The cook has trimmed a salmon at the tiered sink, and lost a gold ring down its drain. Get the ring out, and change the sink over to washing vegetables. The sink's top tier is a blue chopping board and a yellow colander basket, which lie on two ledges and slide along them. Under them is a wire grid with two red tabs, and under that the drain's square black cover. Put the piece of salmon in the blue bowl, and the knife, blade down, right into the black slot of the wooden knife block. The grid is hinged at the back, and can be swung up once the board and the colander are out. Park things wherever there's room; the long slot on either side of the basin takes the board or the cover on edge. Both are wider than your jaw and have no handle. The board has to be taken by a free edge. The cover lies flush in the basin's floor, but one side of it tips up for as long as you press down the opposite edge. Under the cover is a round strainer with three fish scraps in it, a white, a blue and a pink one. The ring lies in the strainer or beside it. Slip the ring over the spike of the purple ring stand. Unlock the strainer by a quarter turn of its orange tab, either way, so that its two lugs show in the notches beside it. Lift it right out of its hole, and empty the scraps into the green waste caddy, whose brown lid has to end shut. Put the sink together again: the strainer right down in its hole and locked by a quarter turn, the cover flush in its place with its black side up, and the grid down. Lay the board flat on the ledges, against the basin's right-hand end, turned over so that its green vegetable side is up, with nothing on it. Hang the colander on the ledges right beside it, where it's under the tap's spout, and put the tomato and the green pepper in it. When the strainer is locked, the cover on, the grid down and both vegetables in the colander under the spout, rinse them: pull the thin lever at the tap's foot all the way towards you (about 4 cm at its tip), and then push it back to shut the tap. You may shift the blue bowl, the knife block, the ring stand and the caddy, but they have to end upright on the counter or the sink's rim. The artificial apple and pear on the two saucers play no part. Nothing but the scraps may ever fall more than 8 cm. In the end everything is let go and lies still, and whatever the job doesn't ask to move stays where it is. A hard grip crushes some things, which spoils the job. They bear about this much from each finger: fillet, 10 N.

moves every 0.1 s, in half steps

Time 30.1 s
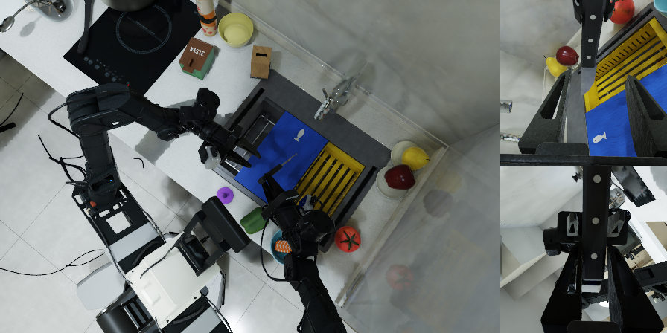C579 R511722288456522587453576456017 L505725299583522449453577456042

R496498499
R497498500
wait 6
L531508487500502497500
L564516471501502496500
L574526462
L571532456
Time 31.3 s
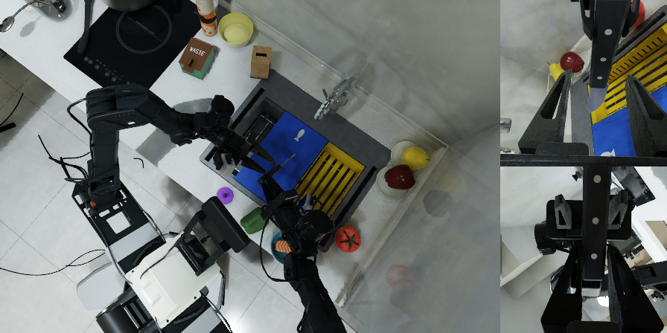C579 R510722288455522587453576456017 L516727294584520450456578456042

L542522472499504502460
L516514487499504502460
L501508498500500503474
L499502502502500501484
L499500502500500500484
L502498501500500500484
hold
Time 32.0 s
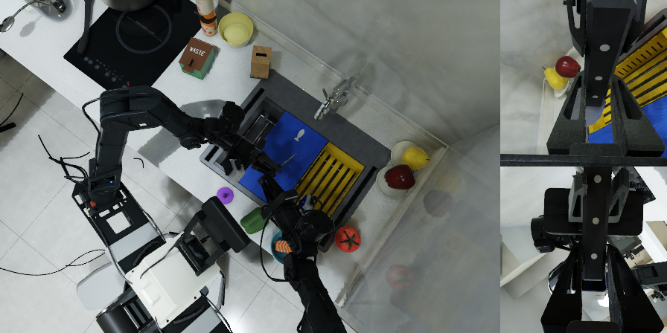C579 R511722288455522587453577456017 L520729292583520448454578457018

hold
hold
hold
R498498499500500500523
R498498499500500500523
R500500500500500500518
